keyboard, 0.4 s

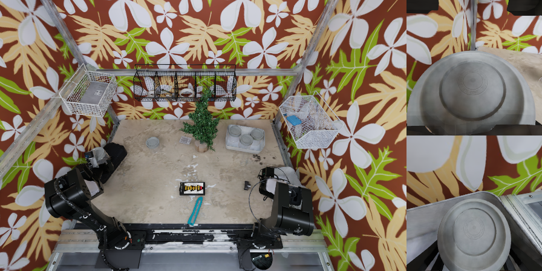R 435 849 267, 86 48 -20, -22 -1 -98, 76. L -566 818 490, -22 33 92, 97 0 23, 90. Camera 906, 0 78 63, 100 0 0

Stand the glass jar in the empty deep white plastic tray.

R> r1 s1 z12 L> x30
